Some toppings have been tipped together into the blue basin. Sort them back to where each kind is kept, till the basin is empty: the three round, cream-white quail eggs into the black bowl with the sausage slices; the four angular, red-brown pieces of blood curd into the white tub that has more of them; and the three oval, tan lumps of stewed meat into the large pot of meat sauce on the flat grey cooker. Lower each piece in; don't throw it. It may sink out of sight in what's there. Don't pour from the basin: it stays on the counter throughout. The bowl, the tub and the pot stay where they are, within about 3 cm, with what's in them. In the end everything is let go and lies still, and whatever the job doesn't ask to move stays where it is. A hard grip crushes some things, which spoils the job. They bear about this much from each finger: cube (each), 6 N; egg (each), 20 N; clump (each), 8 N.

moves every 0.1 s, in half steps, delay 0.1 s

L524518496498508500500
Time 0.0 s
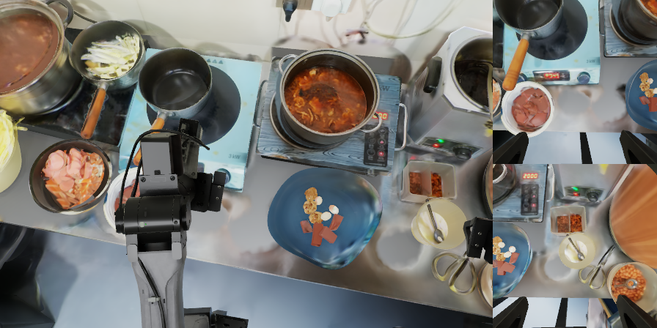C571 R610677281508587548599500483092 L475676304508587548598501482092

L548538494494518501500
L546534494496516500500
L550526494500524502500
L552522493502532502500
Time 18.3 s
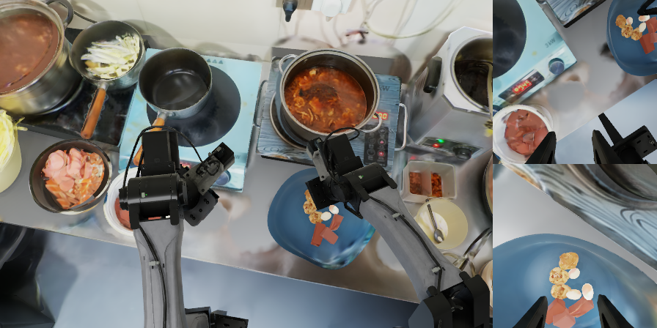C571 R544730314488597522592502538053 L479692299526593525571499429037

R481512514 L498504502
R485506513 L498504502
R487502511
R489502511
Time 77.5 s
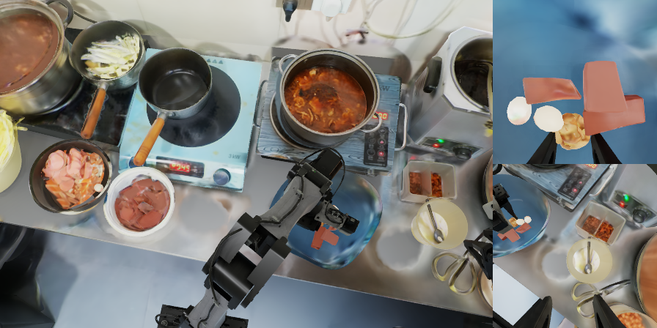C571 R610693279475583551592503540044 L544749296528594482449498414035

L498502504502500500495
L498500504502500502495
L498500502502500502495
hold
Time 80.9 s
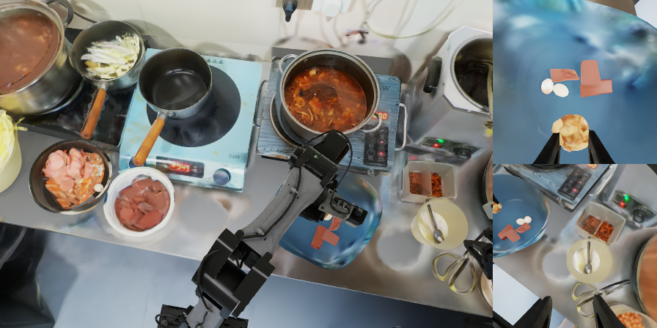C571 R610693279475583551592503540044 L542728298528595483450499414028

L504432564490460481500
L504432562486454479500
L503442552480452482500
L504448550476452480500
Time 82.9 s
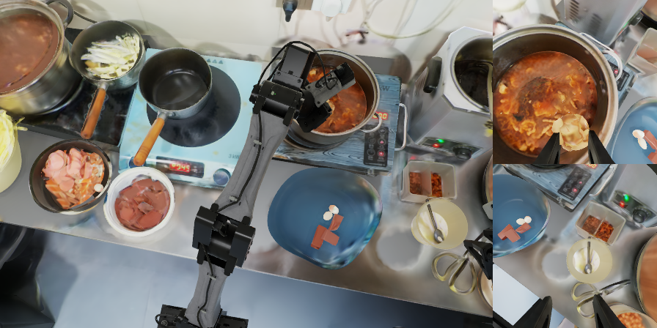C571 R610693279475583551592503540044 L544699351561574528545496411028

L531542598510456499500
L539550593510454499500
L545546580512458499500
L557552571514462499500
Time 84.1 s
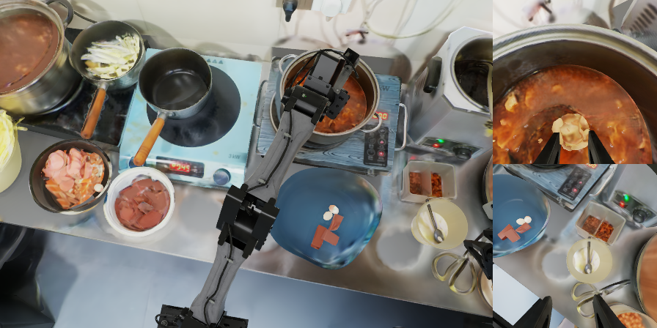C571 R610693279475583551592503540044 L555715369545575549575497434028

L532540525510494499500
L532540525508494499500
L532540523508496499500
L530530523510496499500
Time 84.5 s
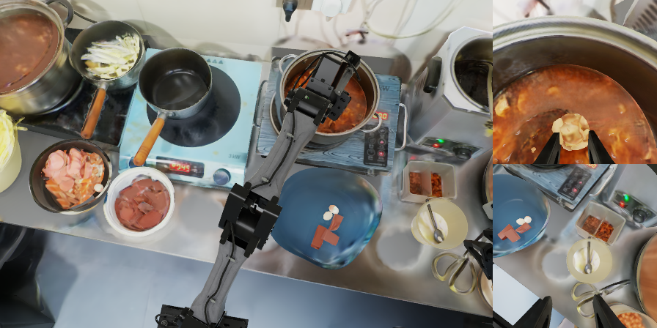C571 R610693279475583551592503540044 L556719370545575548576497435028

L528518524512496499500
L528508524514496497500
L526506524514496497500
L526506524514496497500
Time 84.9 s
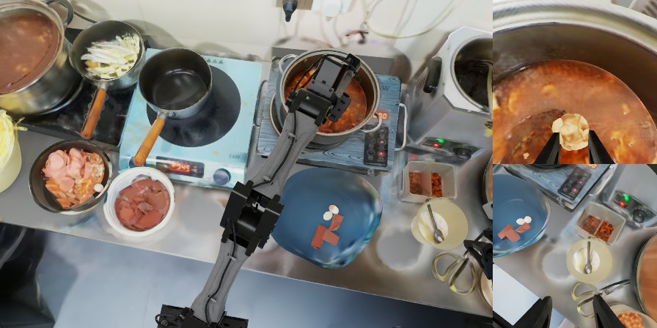C571 R610693279475583551592503540044 L556722370544576548576497435028

L526506524514496497500
L522508520512496497500
L516506517508496497500
L505500514506496497500
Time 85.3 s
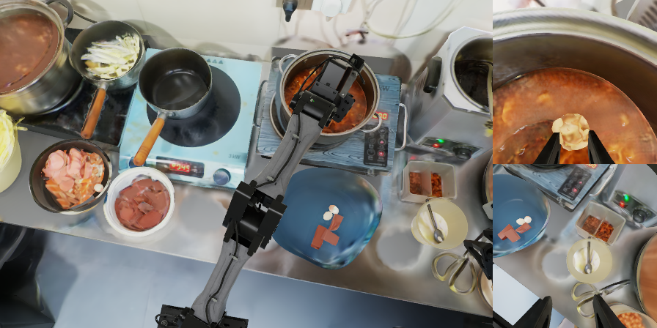C571 R610693279475583551592503540044 L559722371545574551576499435028

L499500510
L499500506
hold
hold
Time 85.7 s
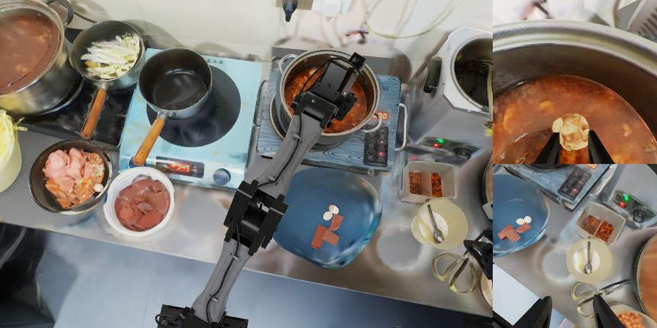C571 R610693279475583551592503540044 L560722373544572553577500436028

hold
hold
L498500498500502500512
L498500498500502500512
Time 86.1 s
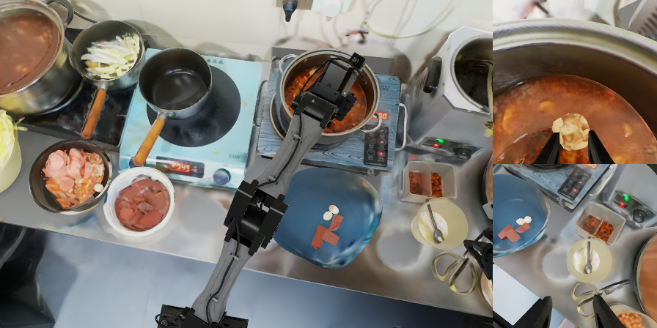C571 R610693279475583551592503540044 L560722373544572553577499436030

L498500498500500500507
hold
hold
hold
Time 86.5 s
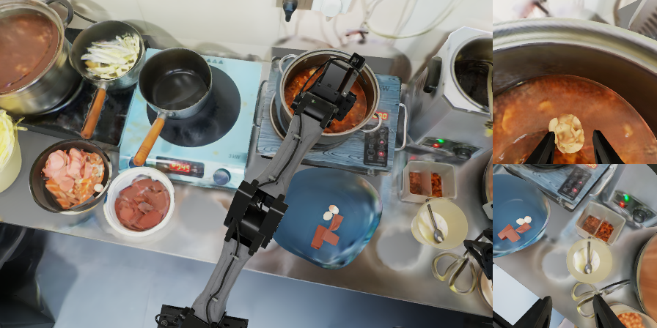C571 R610693279475583551592503540044 L560723373544572553577499436039

L481462492500510500500
L465422487500518500500
L456388458500530500500
L450356432502540498500
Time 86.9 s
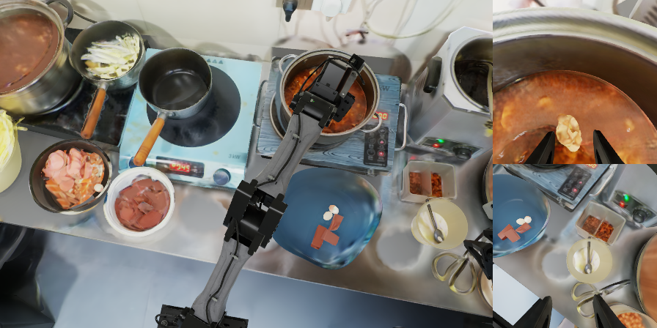C571 R610693279475583551592503540044 L558722372545573551575500434039

L464380431502534498500
L484392413502534498500
L499418400500534498500
L500440386496536498500
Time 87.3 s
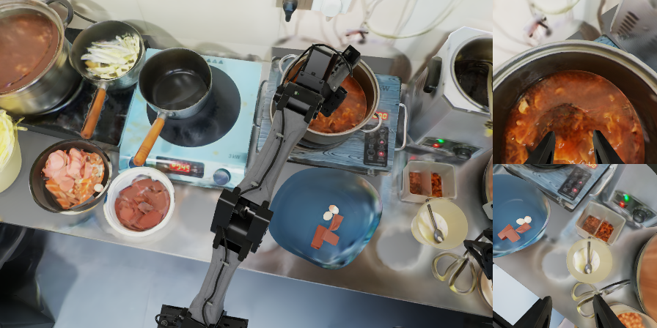C571 R610693279475583551592503540044 L552708368550572548568501427039

L504448405496530498500
L513442404498532500500
L521440396496534504500
L523450375491536509500
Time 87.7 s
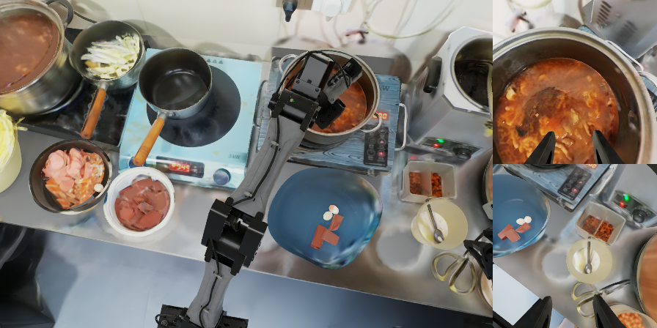C571 R610693279475583551592503540044 L551705357554574540559501419039

L516454392491530507500
L510462389489530509500
L502472385487530513500
L500480371486532517500
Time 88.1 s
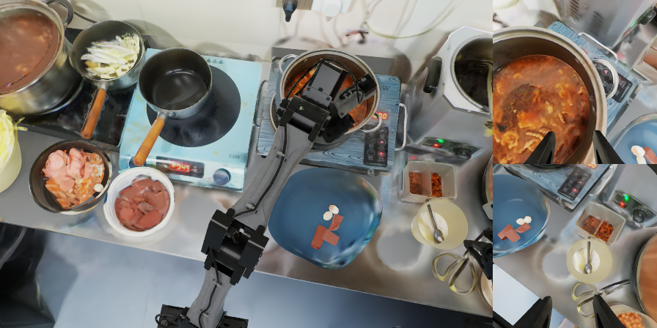C571 R610693279475583551592503540044 L554703345554578531549501413039

L502476391489528513500
L496486392489528515500
L490498394489528517500
L483512383488530521500
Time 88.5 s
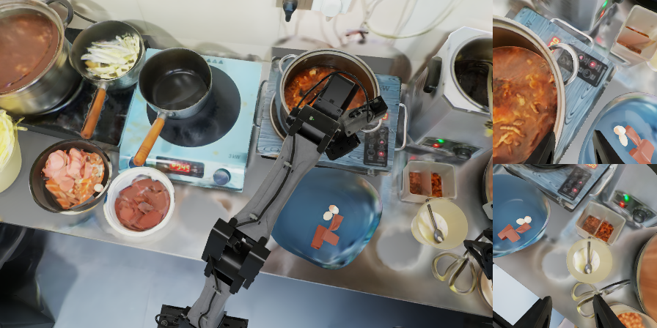C571 R610693279475583551592503540044 L556704333551583521538500407039

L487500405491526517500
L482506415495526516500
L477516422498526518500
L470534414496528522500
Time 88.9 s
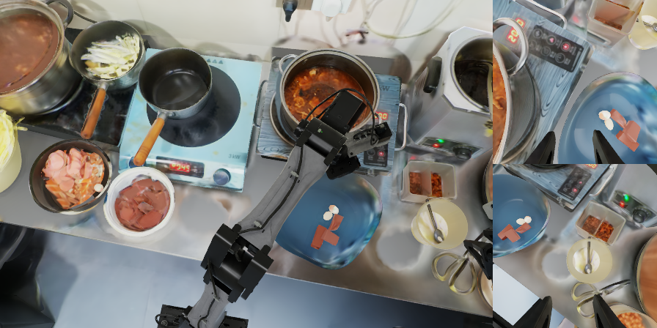C571 R610693279475583551592503540044 L555710322546588511527498404039

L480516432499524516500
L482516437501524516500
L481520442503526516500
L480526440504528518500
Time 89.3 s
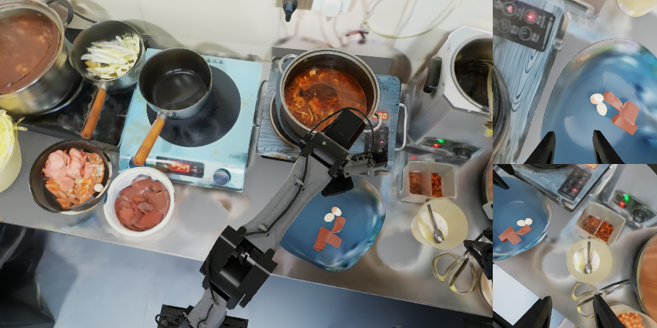C571 R610693279475583551592503540044 L553720313537593503517496402039

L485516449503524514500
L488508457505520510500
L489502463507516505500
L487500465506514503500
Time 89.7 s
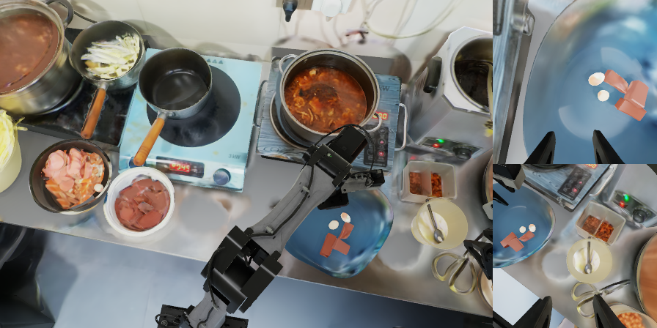C571 R610693279475583551592503540044 L551728306529596498508496400039

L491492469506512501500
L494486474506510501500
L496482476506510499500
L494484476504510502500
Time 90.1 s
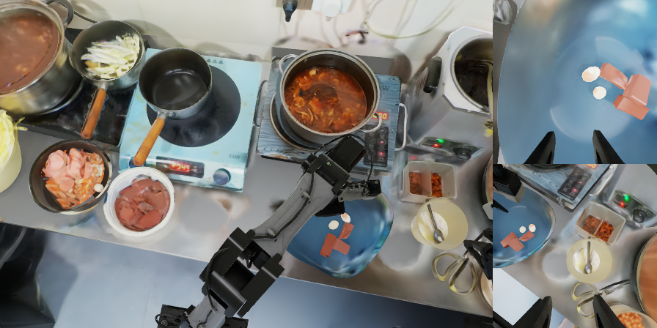C571 R610693279475583551592503540044 L550732304527596498505497400039

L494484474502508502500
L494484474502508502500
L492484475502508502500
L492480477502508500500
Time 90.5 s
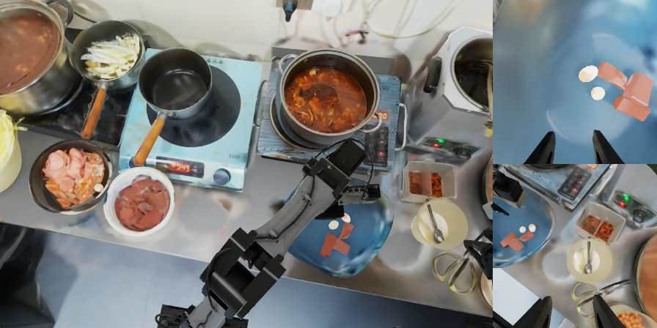C571 R610693279475583551592503540044 L549734302526597498503497400039

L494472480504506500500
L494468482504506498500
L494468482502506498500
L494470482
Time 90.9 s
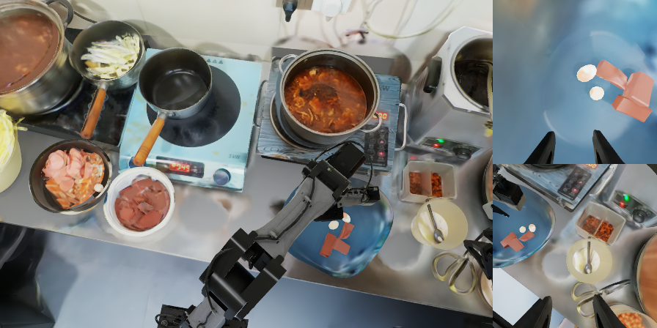C571 R610693279475583551592503540044 L549735302526597499502498400039

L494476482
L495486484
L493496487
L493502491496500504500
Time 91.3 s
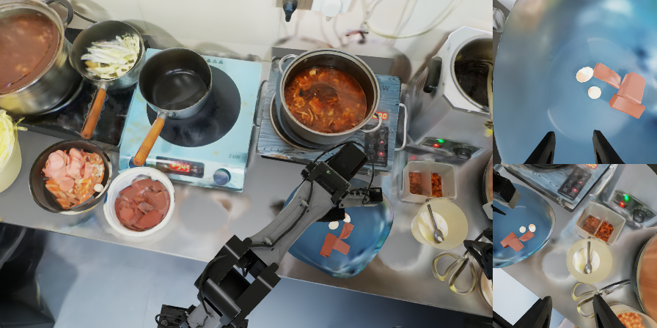C571 R610693279475583551592503540044 L550731301528596501500501400039

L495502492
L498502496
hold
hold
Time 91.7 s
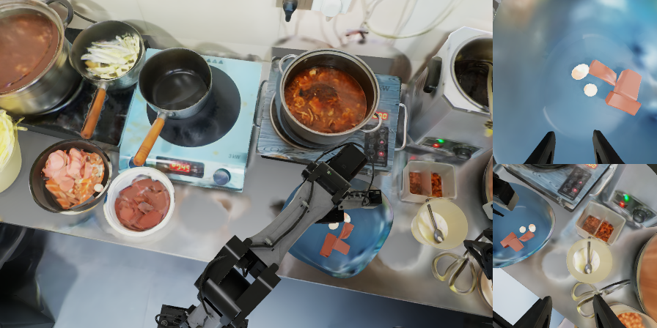C571 R610693279475583551592503540044 L549731300526596499500499400039

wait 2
L506508495500484500500
L509518489500470500500
L515524487500456500495
L521522492504448498495
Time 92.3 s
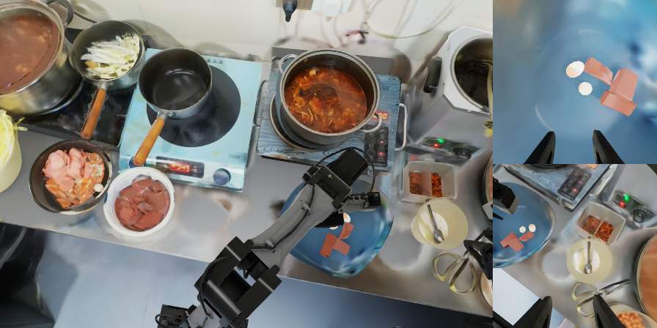C571 R610693279475583551592503540044 L548732298524597498504497400039

L528518503507444493495
L529516507509440493500
L529518509509440493495
L529518511509438493500
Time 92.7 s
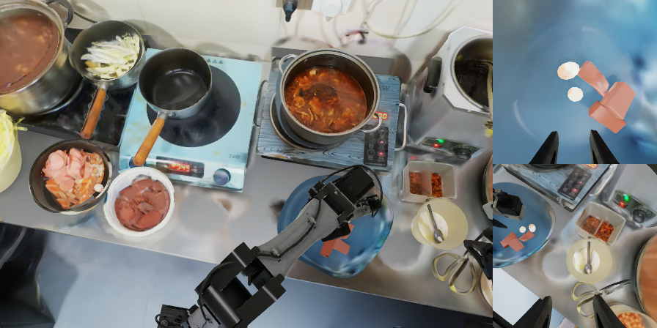C571 R610693279475583551592503540044 L551738292521598502528496404032

L527526514509444493500
L526532518511448491500
L522542522509462491500
L520550524509474493500
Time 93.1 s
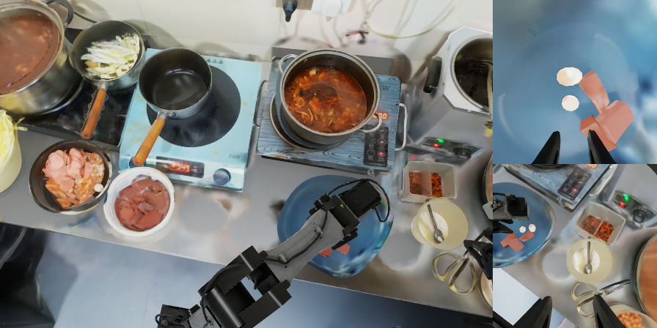C571 R610693279475583551592503540044 L553742291519598508550498413029

L520548526509484493500
L518552524508490495500
L516548519506494497495
L512540517504494500495
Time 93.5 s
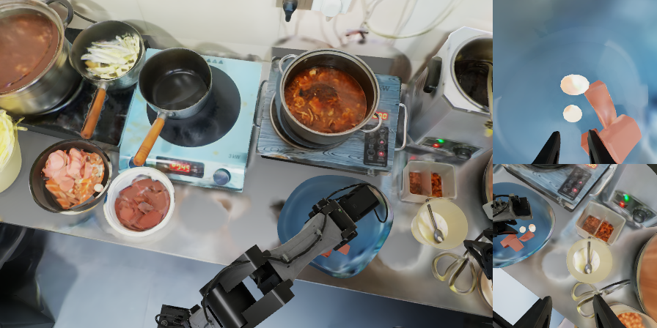C571 R610693279475583551592503540044 L554745292521597512555498417028

L511530515504496500495
L509528515504496500495
L509528513504496500495
L509528513502496500495
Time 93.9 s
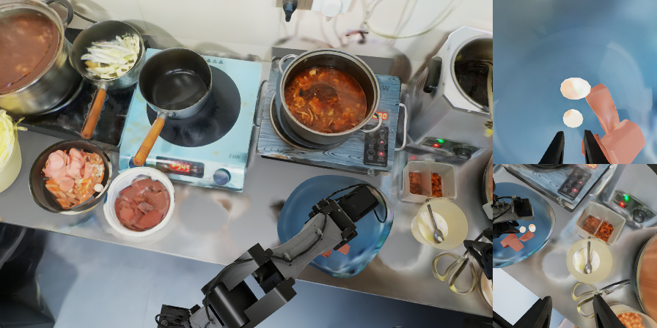C571 R610693279475583551592503540044 L555746292522597513556498417020

L505524510502496500495
L503516506502498500495
L503506506
L500506504
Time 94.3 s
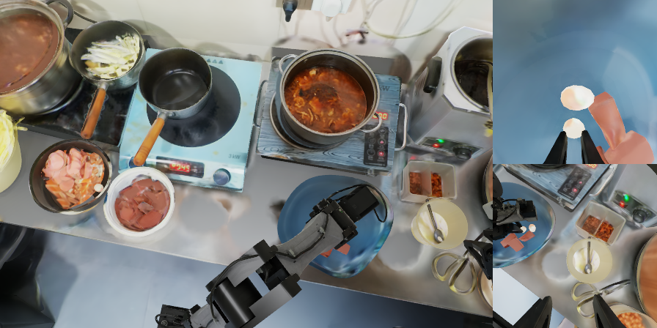C571 R610693279475583551592503540044 L555749293522597514557499418015

L498506502
L496488500
L494468499
L492440497
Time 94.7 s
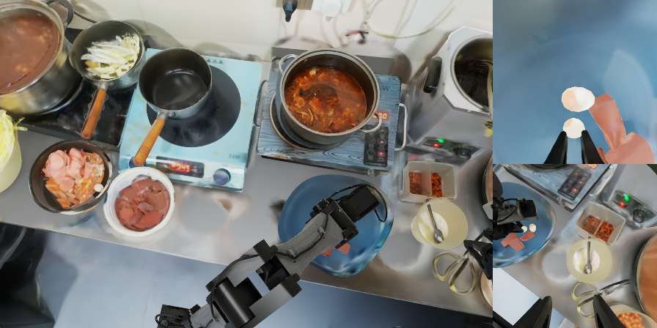C571 R610693279475583551592503540044 L556749294523596514557499418015

L490410495
L491378495
L491352493
L489374491
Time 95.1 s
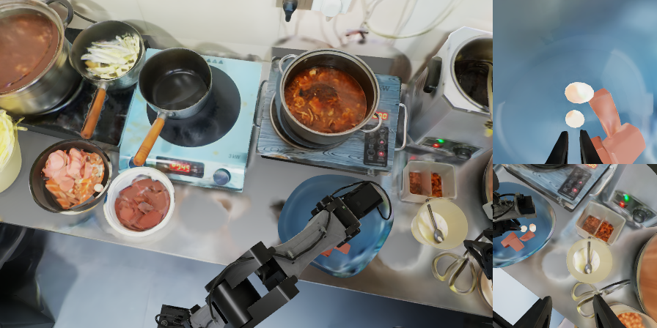C571 R610693279475583551592503540044 L556743294520597514557500418013

L485408487
L480446484
L483460486
L489458489
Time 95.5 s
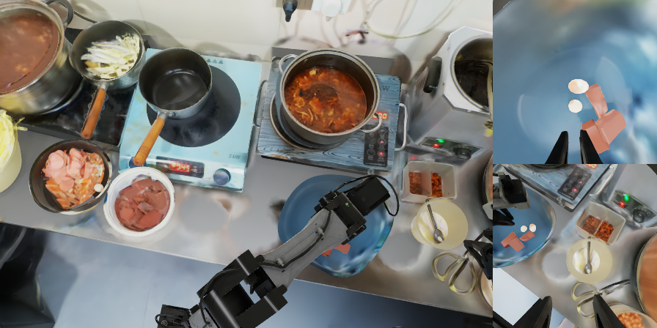C571 R610693279475583551592503540044 L556735294521597515557500418013

L491456493
L495456494
L498462496
L500478498
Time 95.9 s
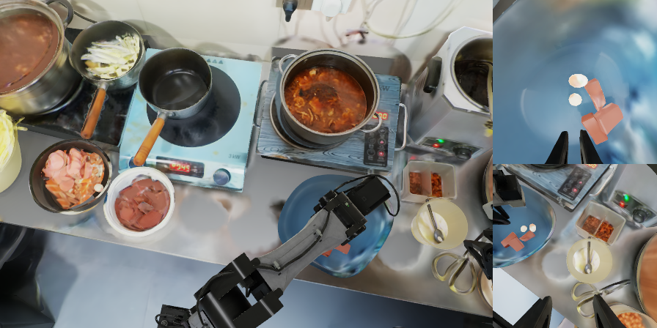C571 R610693279475583551592503540044 L555731293521597515557500418013

L498498498
L498508498
L500508498
L500506500
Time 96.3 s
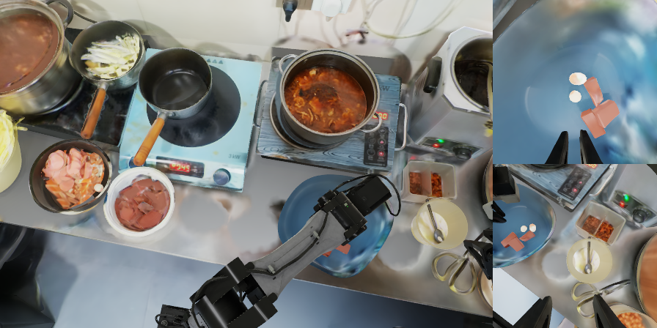C571 R610693279475583551592503540044 L554728293522596515557500418013

L500506500
L500506500
L500506498
L500506500
L500506500
L500506500
L504526502495486507506
L507544505491472511506
L507560509487458515511
L509568509485450515508
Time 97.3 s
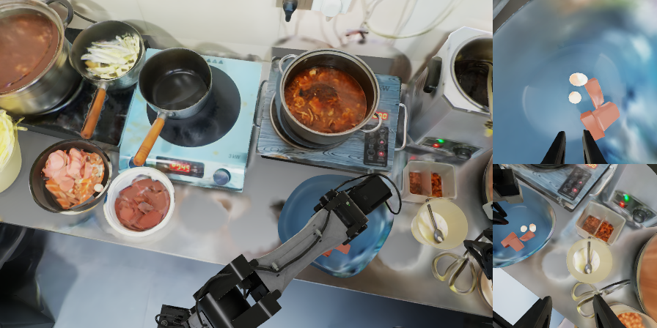C571 R610693279475583551592503540044 L555731294520597514562499421020

L507566507487450515506
L505558506491454513500
L500544504495466510500
L498540504499476508500
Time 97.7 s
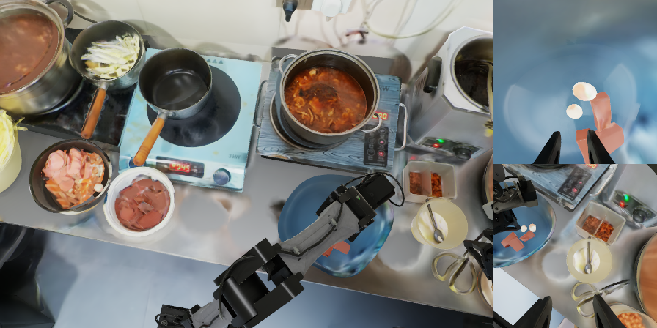C571 R610693279475583551592503540044 L556741295512599509577497436028

L500534504501486506500
L503536506503490506500
L500540504503494506500
L500538504503494506500
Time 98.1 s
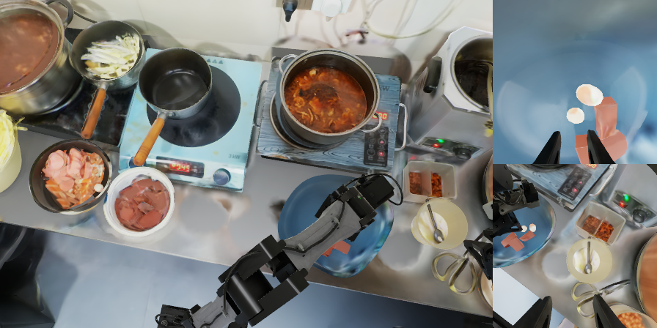C571 R610693279475583551592503540044 L556744295510599508580497441028

L500538504503496506500
L498542502503496506500
L498546502503496506500
L496544500503496506500
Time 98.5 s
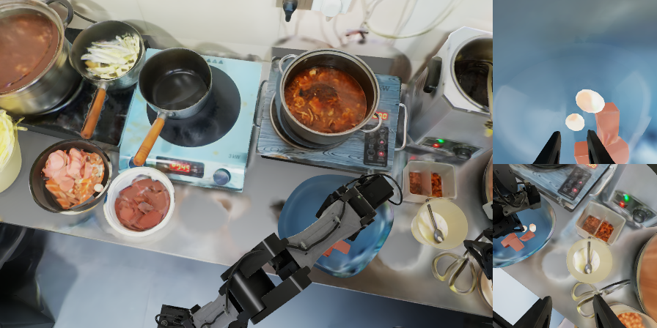C571 R610693279475583551592503540044 L557746295510599508581497441028

L498536502503496506500
L498530502503496506500
L498526502503496506495
L498526502503496506495
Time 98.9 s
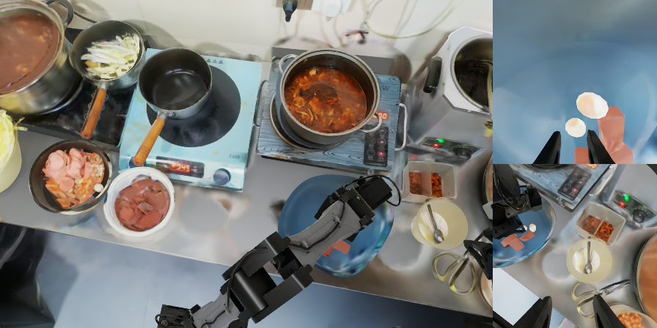C571 R610693279475583551592503540044 L556748295509599508581497441027

L498526502503496506495
L498522500502496504495
L498514500502498504495
L498506500502498502495
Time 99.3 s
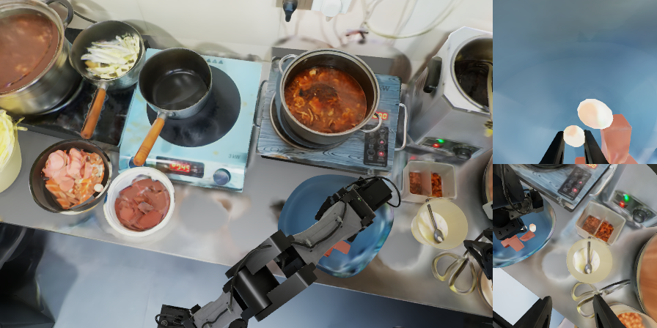C571 R610693279475583551592503540044 L557750295508599509582499442020

L498504500500500502495
L498504500500500500495
L498504498500500500495
L498504498500500500508
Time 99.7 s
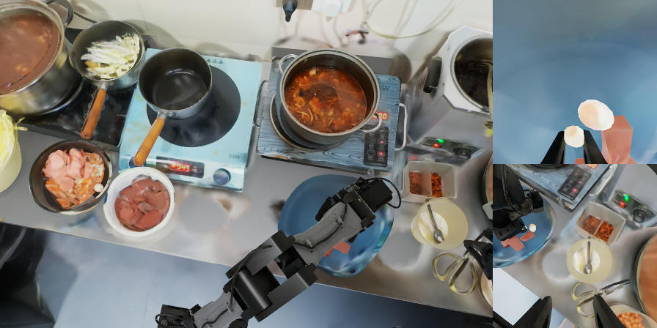C571 R610693279475583551592503540044 L557750295507599510582500442019

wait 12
L496484498
L496466498
L496434496
L498402498
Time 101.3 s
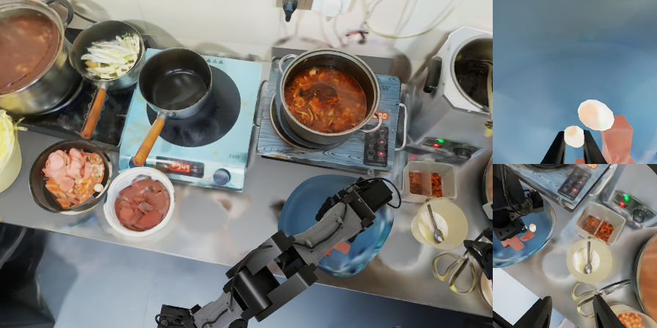C571 R610693279475583551592503540044 L556750295507599510582500442019

L498372498
L498350496
L491374493
L485404489
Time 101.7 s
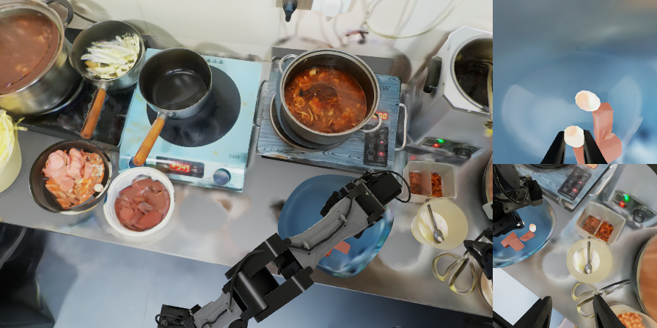C571 R610693279475583551592503540044 L558740297507599510582500443019

L483436486
L485448487
L491448493
L496450496
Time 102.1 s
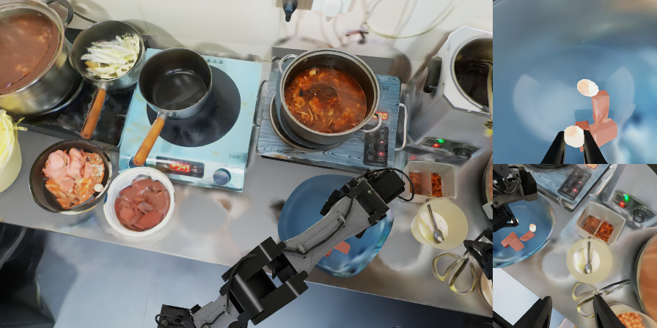C571 R610693279475583551592503540044 L556735295505599509582501443019

L500460500504502496500
L500480500
hold
L498510498
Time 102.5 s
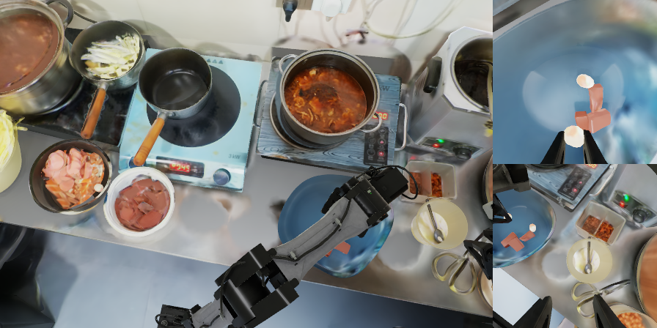C571 R610693279475583551592503540044 L556729295508599511582500443019

L500508500
L502508500
L500508500
L500508500
L500508500
L502508500
L502508500
L500508500
L472482505500498500500
L443458509500496500500
L415450510500492500500
